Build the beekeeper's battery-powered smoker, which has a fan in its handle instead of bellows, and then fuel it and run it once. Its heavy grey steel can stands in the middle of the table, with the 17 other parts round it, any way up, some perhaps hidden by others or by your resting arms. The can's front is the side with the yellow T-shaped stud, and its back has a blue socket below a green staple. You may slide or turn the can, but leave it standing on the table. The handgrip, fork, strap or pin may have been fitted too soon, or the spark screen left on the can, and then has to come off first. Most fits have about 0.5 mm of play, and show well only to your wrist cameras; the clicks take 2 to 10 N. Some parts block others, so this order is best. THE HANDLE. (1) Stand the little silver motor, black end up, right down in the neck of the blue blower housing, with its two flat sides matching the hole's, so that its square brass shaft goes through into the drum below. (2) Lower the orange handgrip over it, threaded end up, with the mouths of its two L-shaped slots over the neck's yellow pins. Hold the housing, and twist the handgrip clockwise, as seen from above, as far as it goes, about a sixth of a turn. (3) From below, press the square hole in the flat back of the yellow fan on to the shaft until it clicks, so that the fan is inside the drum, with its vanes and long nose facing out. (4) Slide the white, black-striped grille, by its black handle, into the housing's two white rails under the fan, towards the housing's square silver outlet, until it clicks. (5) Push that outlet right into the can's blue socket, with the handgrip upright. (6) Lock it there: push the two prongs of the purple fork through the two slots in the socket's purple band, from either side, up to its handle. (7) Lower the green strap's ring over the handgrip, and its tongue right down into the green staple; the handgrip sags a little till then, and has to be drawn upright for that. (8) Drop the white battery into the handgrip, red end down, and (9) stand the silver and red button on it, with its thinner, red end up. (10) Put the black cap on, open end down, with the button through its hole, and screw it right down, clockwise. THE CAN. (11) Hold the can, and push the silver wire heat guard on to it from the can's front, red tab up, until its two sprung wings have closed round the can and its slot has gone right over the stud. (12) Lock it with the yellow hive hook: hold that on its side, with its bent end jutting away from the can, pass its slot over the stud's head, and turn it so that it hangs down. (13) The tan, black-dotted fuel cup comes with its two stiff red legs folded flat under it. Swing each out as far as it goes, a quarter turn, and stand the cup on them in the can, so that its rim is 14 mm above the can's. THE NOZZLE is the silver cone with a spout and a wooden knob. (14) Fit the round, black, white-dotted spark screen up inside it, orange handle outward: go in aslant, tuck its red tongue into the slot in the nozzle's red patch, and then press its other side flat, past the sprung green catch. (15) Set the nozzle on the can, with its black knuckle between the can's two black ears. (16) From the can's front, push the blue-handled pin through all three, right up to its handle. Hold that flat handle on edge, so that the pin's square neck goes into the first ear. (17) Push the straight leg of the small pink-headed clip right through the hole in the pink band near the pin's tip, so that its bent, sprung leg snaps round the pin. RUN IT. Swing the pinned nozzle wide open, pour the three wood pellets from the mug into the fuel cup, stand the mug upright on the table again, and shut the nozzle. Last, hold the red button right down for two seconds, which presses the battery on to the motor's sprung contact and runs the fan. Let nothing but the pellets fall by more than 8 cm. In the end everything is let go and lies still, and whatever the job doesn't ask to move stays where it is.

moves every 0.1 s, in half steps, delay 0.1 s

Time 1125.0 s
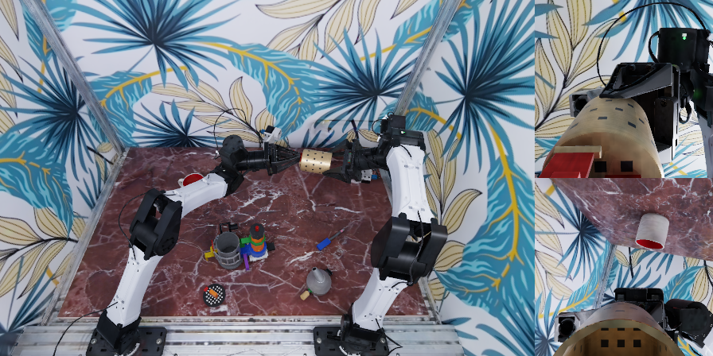C551 R544648382422554532476523405065 L526646386599485496485403480022

L501504502
L501504502
L501504502
L501504502
L501504502
L501504502
L501504502
L501504502
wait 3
L500502500500500500494
L500502500500500500494
L500502500500500500489
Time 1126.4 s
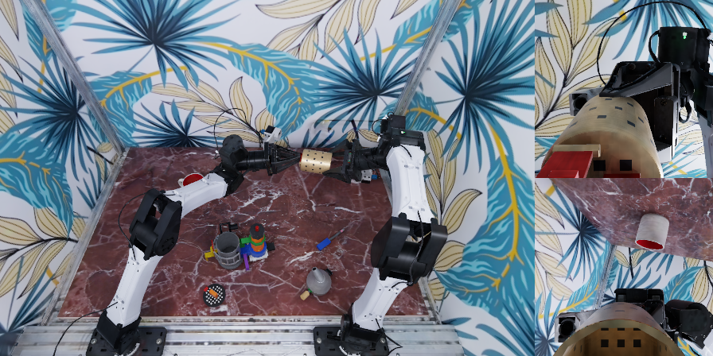C551 R544648382423554532476523405065 L526646386599486496485403481018

L500502500500500500491
L500502500500500500493
L500500500502500499495
L500500500502500499495
L500500500502500499495
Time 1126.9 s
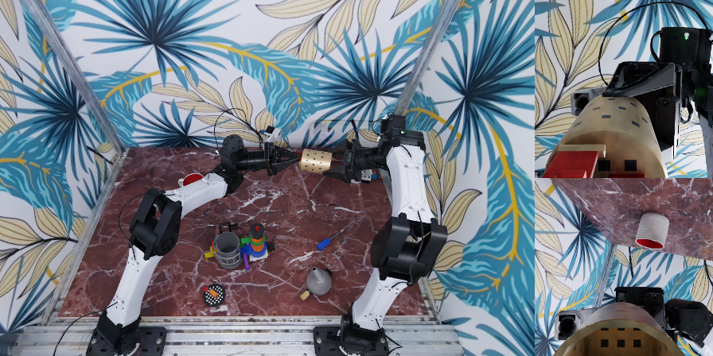C551 R544648382422554532476523405065 L526647387599486496486403481008

L500500500502500499504
hold
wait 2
L497500500499492496500
L494500499498482494500
L490500500497474493500
